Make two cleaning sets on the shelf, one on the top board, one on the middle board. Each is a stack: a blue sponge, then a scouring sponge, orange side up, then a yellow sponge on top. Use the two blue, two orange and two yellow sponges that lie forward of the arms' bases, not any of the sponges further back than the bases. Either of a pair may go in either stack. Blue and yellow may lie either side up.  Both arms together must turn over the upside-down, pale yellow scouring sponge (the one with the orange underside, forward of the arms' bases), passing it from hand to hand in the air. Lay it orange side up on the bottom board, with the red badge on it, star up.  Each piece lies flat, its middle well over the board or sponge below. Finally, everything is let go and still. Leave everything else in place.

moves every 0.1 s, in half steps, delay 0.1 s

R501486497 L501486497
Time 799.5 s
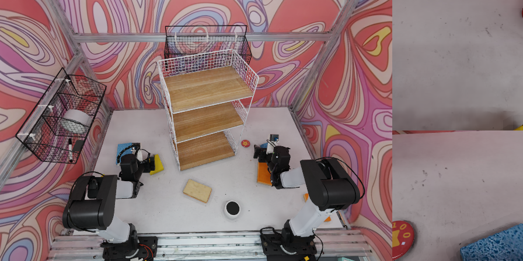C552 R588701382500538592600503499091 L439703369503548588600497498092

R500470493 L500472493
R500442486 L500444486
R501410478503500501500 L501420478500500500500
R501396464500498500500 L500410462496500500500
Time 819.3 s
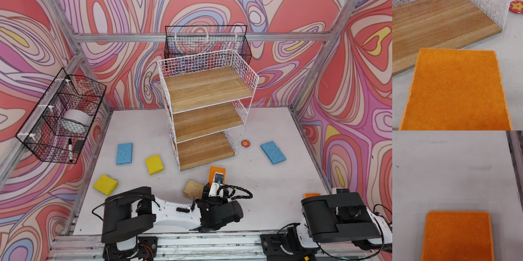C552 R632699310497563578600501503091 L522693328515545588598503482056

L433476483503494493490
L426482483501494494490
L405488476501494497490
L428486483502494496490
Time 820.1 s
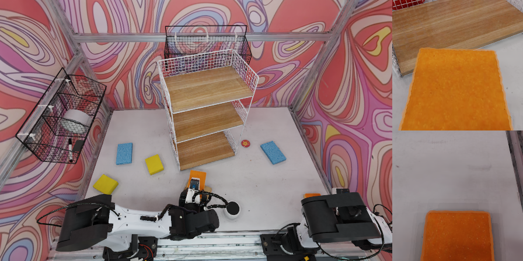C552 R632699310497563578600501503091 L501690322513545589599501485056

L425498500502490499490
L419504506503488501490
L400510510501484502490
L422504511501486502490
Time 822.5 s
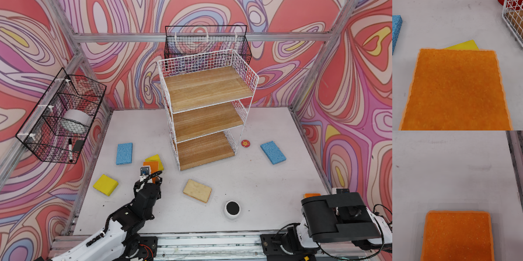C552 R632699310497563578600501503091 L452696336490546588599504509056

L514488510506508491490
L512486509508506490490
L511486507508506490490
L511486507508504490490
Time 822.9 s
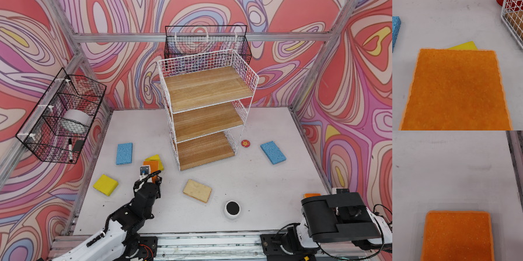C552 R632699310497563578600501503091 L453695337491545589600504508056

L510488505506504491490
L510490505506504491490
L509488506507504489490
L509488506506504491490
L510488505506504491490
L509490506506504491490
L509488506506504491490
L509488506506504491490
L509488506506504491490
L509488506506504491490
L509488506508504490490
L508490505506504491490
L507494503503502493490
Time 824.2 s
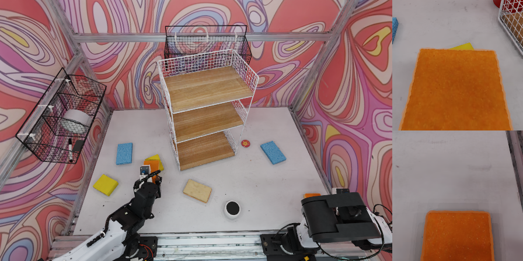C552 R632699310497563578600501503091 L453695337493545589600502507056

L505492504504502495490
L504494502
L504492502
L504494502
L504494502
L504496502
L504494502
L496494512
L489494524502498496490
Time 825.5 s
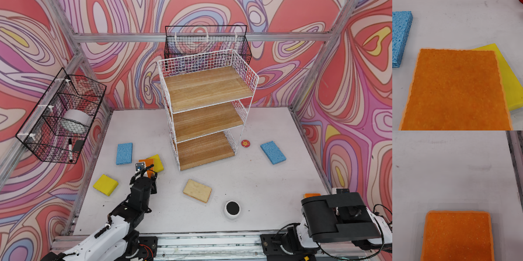C552 R632699310497563578600501503091 L445699342486550586599504514056

L475450584521506492490
L472442588525508491490
L464448586525510494490
L461456578521510496490
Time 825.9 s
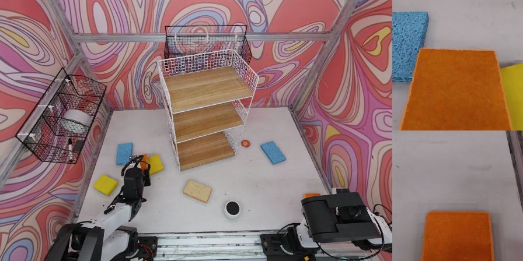C552 R632699310497563578600501503091 L435701352483551584598502519056

L458454576520512497490
L454450578521512499490
L452450575521512499490
L449462569519512500490
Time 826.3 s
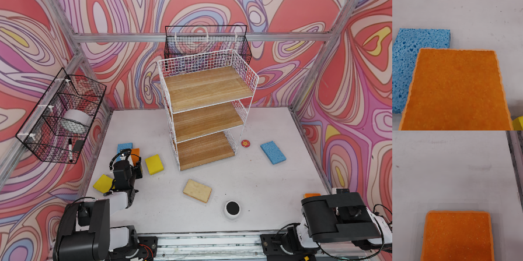C552 R632699310497563578600501503091 L426701359483551584598501520056

L450470564517512501490
L451474561514512500490
L472470550515512502490
L483476544515512502490
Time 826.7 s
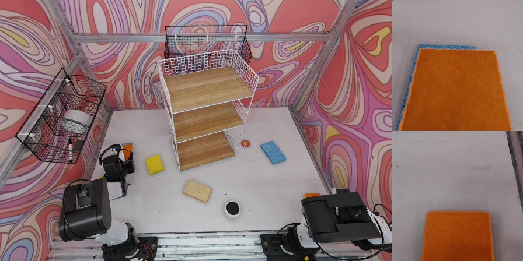C552 R632699310497563578600501503091 L416702365483550585598499520056

L489488535515510502490
L483496534513508502490
L482492532514506503490
L486478535517506504490
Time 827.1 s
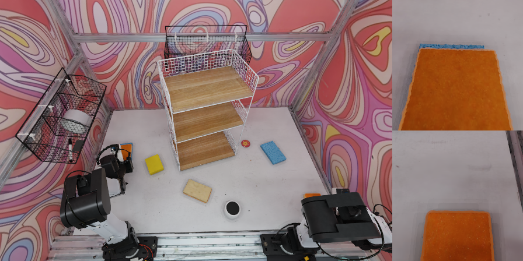C552 R632699310497563578600501503091 L413706367486551585598499517056

L490474532518506503490
L494478528517506504490
L494484525514506503490
L496488524514504503490
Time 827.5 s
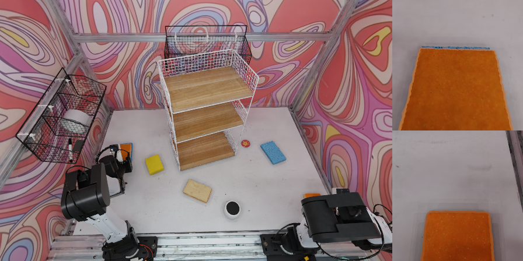C552 R632699310497563578600501503091 L412708369486549586599499516056

L497488521513504502490
L497484521513504502490
L497480518510504501490
L498480515510504501490
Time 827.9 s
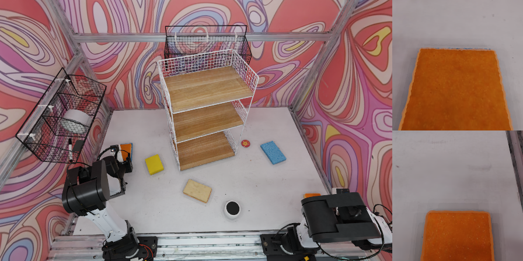C552 R632699310497563578600501503091 L412709370486548587599499516056

L498480515508504502490
L498480515508504502490
L500482514507504500490
L500482514507502500490
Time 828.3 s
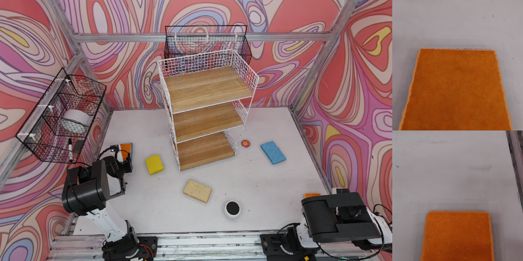C552 R632699310497563578600501503091 L411709370486547587599499516056

L500480514509502499490
L498480515509502499490
L500482514507502500490
L500482514507502500490
L500482514507502500490
L500482514507502500490
L498482515507502500490
L500482514507502500490
L500484512507502500490
L501488509506502499490
L501488509506502499490
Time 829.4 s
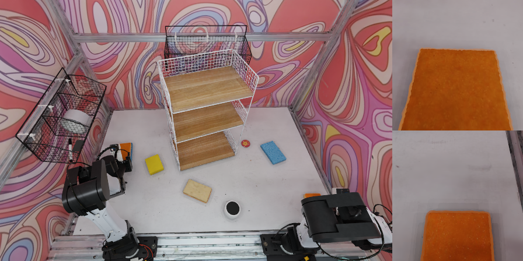C552 R632699310497563578600501503091 L411708371486546588599500516056

L501488509506502499490
L501490509504502500490
L501490509
L501490509
L500490507
L500490507
L501490506
L501492506
L501492506
R500522496 L501492506504502500536
R497544492 L501492506504502500536
R497564492 L501492506504502500522
R502572492 L500492504
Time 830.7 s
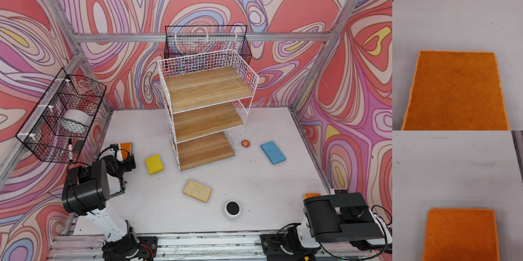C552 R631704310495562578600504503091 L411708371486546588599500515091

R510560494 L500478504
R515548493500502493500 L499464503
R516534495501502490500 L499438494504492500500
R514526496500502493500 L498418485504484500500
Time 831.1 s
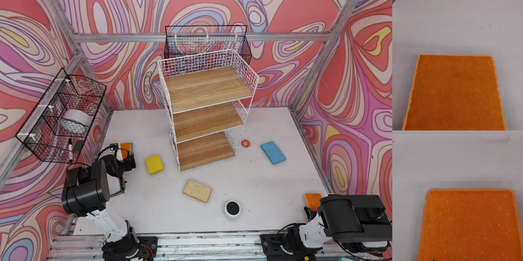C552 R630711310495562578600504503091 L411705371487545588599499515091

R510516496 L493430466503468501500
R508508497 L493462450499458498500
R502508496 L489498429492450495500
R501506497 L480522411489442493500
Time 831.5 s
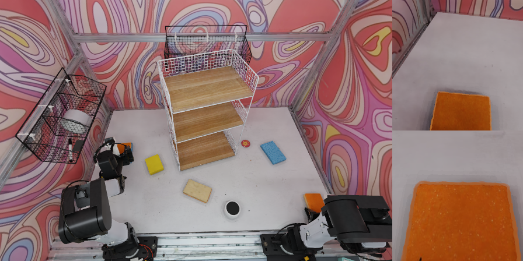C552 R632713310497562578600501503091 L411690369476536590597500526091

R501506497498502501460 L468520402490438495500
R501506497498502501460 L463514398493438497500
R500508496498502501474 L459518396494438499500
R500508496498502501490 L461526395493438500500
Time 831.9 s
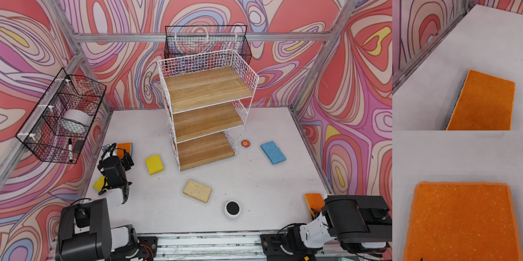C552 R632713310497562579600500503057 L409689358455537581587498549091

R500492500498500501490 L464526397492438498500
R498476504498500501490 L466522396493436500500
R492452517498498501490 L471512396494436501500
R488430526499494503490 L471512393492436503500
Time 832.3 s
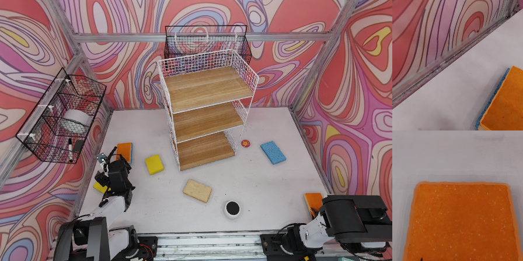C552 R631710310498562579600499504057 L405689346434536566569496572091

R478442549499490506490 L476530404490446504500
R469464564499488510490 L479546417489454505500
R460484572497488514490 L483556431489462505500
R468494574497492511490 L487558442486472504500
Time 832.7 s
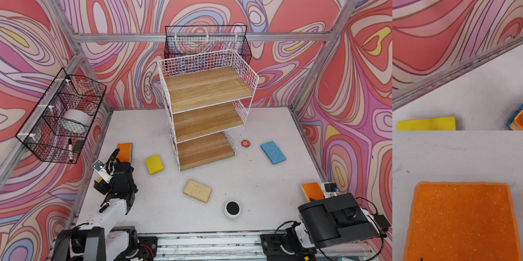C552 R627703319490562578599497515056 L403691338423536552554495584091

R478500575497494507490 L489546455489480505500
R485504575495496503490 L492534468494486506500
R496496578496498500490 L495522473496490505500
R503490581496500498490 L496514474496492505500
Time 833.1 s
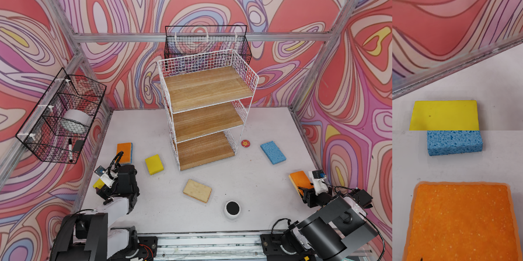C552 R618702331477561576596502527056 L402697334420539545548498588091

R507484583497502495490 L495506477498494504500
R512480591500502493490 L495506477496494505500
R514480598501504490490 L497508476494494506500
R514484598502506492490 L497508476494494506500
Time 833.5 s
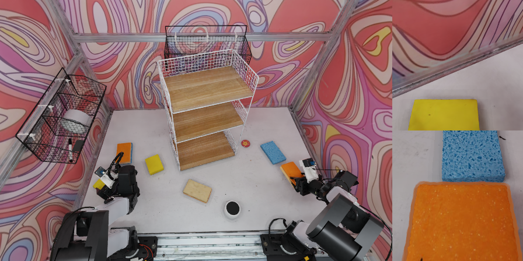C552 R612701343469562572594506535056 L402697334419538545548497588091

R509484598504508491490 L496508474492494505500
R507482602507510489490 L496510474492494505500
R505480603507510489490 L496510474492494505500
R505476607509510488490 L496510474492494505500
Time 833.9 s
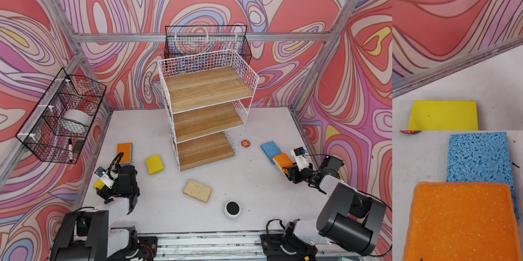C552 R606701355466564569592508538056 L402697334419537546548496588091

R507474609510510489490 L496510474492494505500
R506474605511510488490 L496510474492494505500
R513476581510512489490 L496510474492494505500
R516490568510512489490 L496508479493494504500
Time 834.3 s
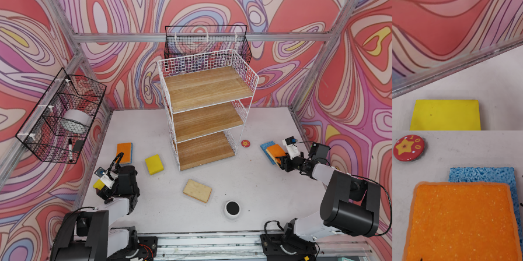C552 R602701367465565568591507540056 L402698334419537545547497588091

R519500561511512491490 L498504485495496503500
R516506560511510491490 L499504491
R517502558513510490490 L500504493
R520490556514508489490 L500506493
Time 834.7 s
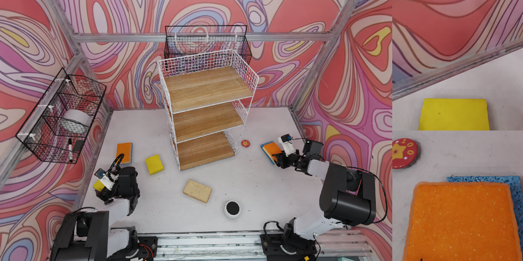C552 R600705372466566567592509539057 L402698332417536543546498589091

R522486550517508489490 L500506493
R525490544517508489490 L500506493
R524494539515508490490 L500506493
R521500534513508490490 L500506493
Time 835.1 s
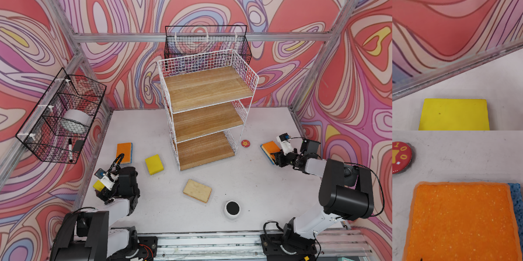C552 R600706374466565568592507539057 L402698332417536543546498589091

R519504531511508491490 L500506493
R520500528511508491490 L500506493
R520496525511508491490 L500506496
R521494522509508492490
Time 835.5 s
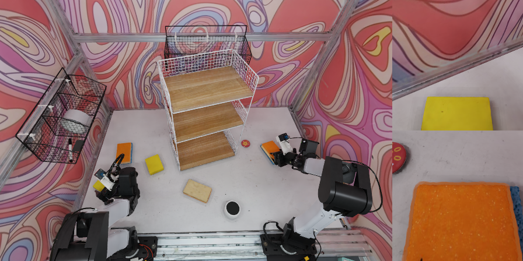C552 R600707376467564569592506539057 L402698331417537542545500589091

R520494521509508492490
R519496519507506493490
R519496519507506493490
R519496519507506493490
R519494519507506493490
R517494520509506492490
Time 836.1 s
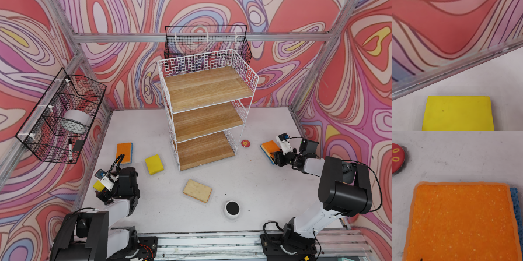C552 R600708376467564569592506539057 L402698331417537542545500589091

R516494518507506493490
R516492518507506493490
R515494517506506494490
R514494515506506494490
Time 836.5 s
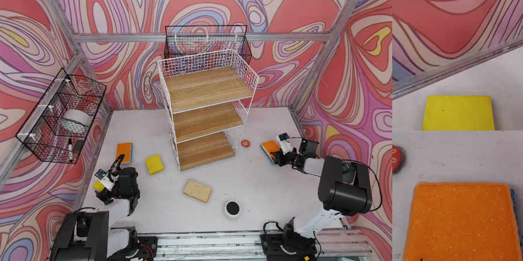C552 R601707377468564570592505538057 L402698331417537542545500589091

R514494515506506494490
R514494515507506496490
R514494515507506496490
R514494515507504496490
R513494513506504494490
R513494513506504494490
R511494514506504494490
R513494513506504494490
R513494513506504494490
R513494513506504494490
R513494513506504494490
R513494513506504494490
R511494514507504496490
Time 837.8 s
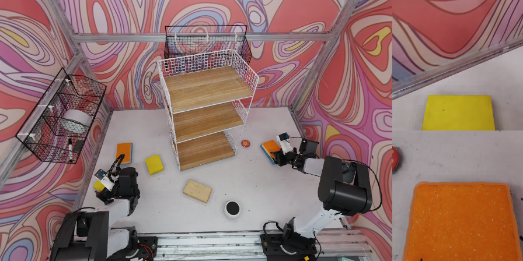C552 R601707377469564570593504537057 L402699331417537542545500589091

R509496511505504497490
R507496507
R505496504
R502496503
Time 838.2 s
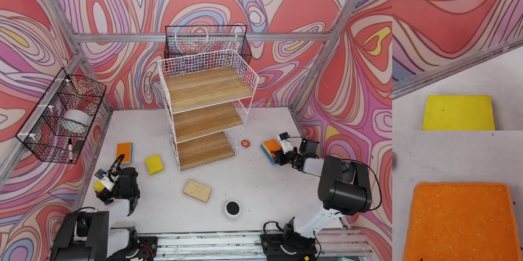C552 R602707378471563572593502537057 L402699331417537542545500589091

R502498503
R502502503 L494520506
R501506502 L487540510
R501506502 L487558513500504500500
R501504502 L487554517507504500500
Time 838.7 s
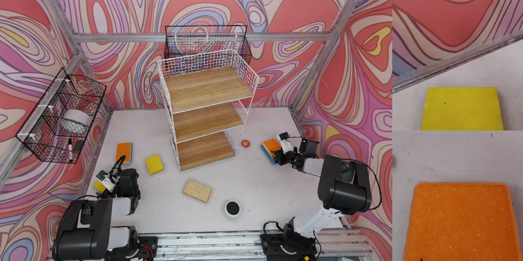C552 R602707379471563572593501536057 L400707330417540538544507589091

R500502500500500500535 L494530528516506499500
R500502500500500500535 L498512534521506499500
R500502500500500500522 L501504528517508497500
L503506520511508498500
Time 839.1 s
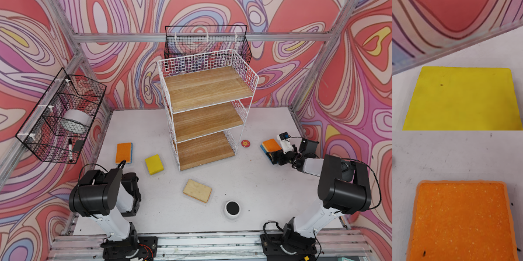C552 R602707379471563572593501536090 L399712331416538540544504590091

R499488498 L504504514505506497500
R499472498501502502500 L503502512503506498500
R499450494510502505500 L504502510501506497500
R496426490519502507500 L504502510501506497500
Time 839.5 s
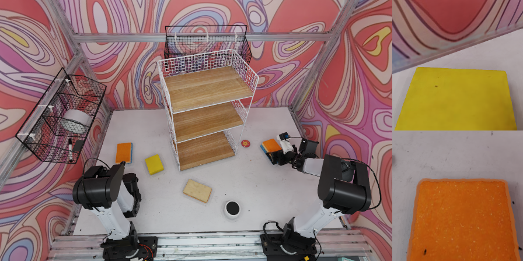C552 R602707378471563572593502536090 L399712332417536542545500589091

R500420486532502510500 L504504510499506498460
R503430482541500517500 L503504508499504498460
R507444481541498517500 L503504508499504498479
R505444490541494517500 L503502508499504498493
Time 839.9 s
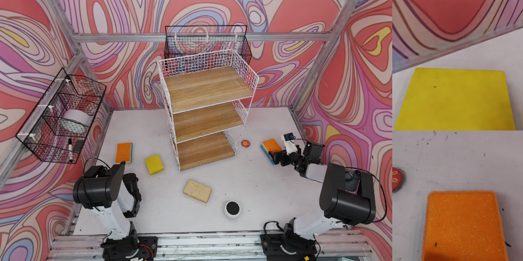C552 R603701375471553579594502534090 L399712332417536542545500589058

R501452502537492510500 L503494508499504498493
R497470507529492505500 L503484508499504498493
R493484507518494503500 L502464511499506498490
R492492503509494504500 L500450512499508498490
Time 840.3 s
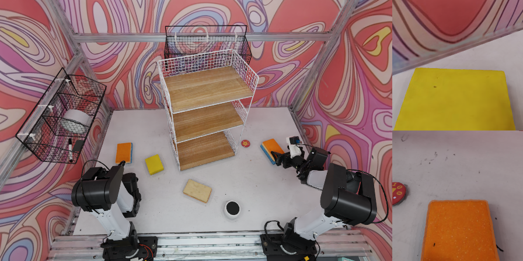C552 R604698374468541586594501535090 L399709333417535543545499589058

R496486500508496502500 L496446531493520497490
R496486500507496503500 L490450549489530497490
R494490499505496504500 L492466552485532498490
R496492498505496504500 L500476568485546498490
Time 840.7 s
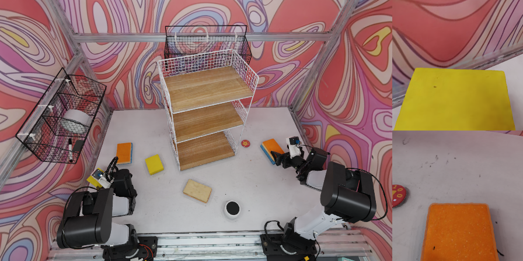C552 R604697375467539586594500535090 L397699336419533549550496586058

R496494498 L506480581487556498490
R496494498 L512472591492562498490
R497496495 L525460600499568498490
R497496495 L542464606502570499490
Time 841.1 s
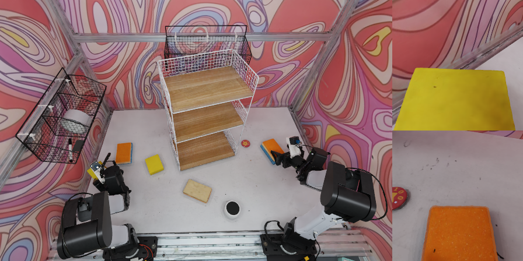C552 R604697375467538586593500536090 L395698343430538560565501576058

R497496495 L552470607504570500490
R497496495 L559478610506570501490
R497496495 L559482610506568501490
R497496495 L542472587511552503490
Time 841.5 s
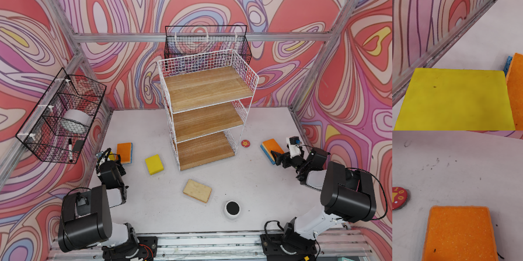C552 R604697375467538586593500536090 L402700357454544577586501551058

R496496498 L539450586517550504490
R497496499 L536440584517550504490
R498496501 L531442577517544504490
L527466563514540503490
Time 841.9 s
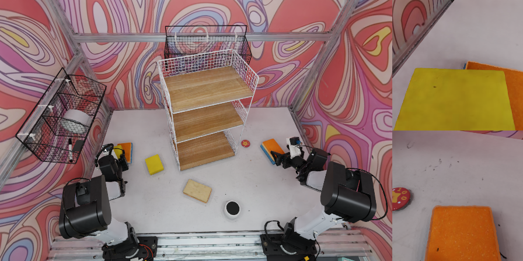C552 R604697375466537586593501537090 L406697366468542585594500535058

L527494547508534502490
L523504540507530500490
L516484542514526503490
L511468540519520504490
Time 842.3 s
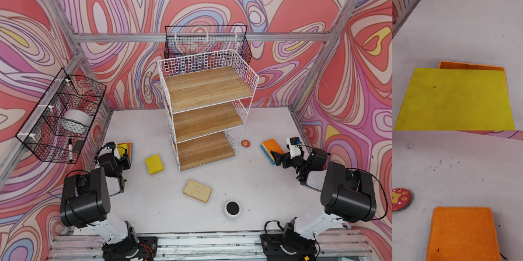C552 R604697375465537586593501537090 L409702370480546587597498523058

L506464536520516506490
L506470532518514506490
L504474528518512506490
L502476527517510504490
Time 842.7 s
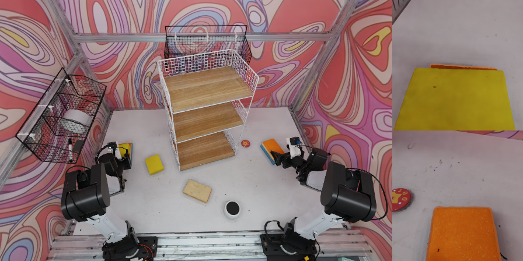C552 R604697375465537586593501537090 L410704371484544588598498519058

L501476525515510505490
L503472524514510503490
L502470522514508503490
L504470521514508503490
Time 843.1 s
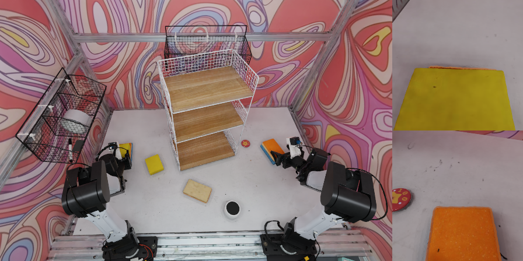C552 R604697375465537586593501537090 L410705372484543589598499518058

L503470520514508503490
L503472520511508503490
L503472520511508503490
L503472520511508503490
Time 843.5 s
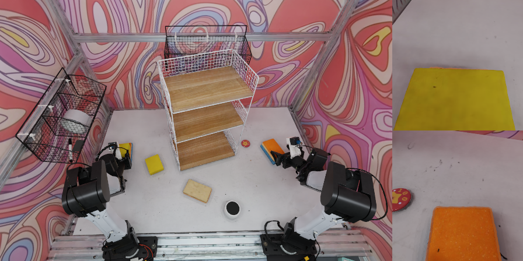C552 R604697375465537586593501537090 L410704372484542589598499518058

L503472520511508503490
L503472520511508503490
L503472520511508503490
L503474517511508503490
L501478513508506502490
L501486509506504501490
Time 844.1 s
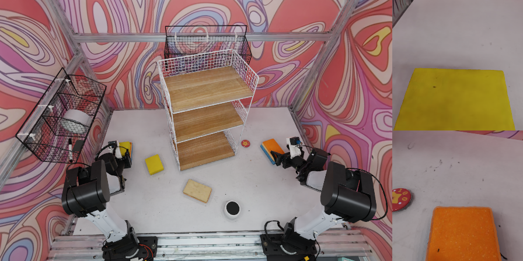C552 R604697375465537586593501537090 L411702374486540591599499515058

L500490507
L499490506
L499492506
L498492504
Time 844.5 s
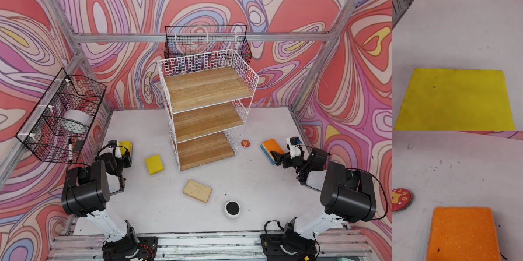C552 R604697375465537586593501537090 L411702374487539591599499515058

L498492504
L498492504
L498494504
L498494504
L499494503
L499494503
L499494503
L499494503
R501524502 L499494503
R502550503 L499494503
R504578502 L499494503
R502590499 L499496503
R502568499 L499496503
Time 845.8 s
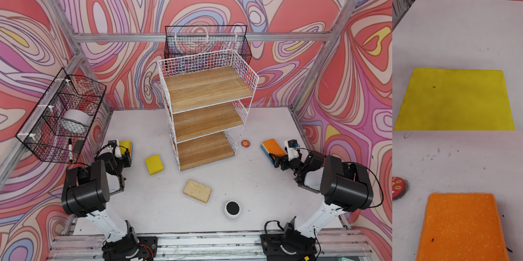C552 R604705375465538586593503537090 L411702375487539591599499515058

R504544502507500496500
R505524504508500495500
R504524502
R501522497 L500500500
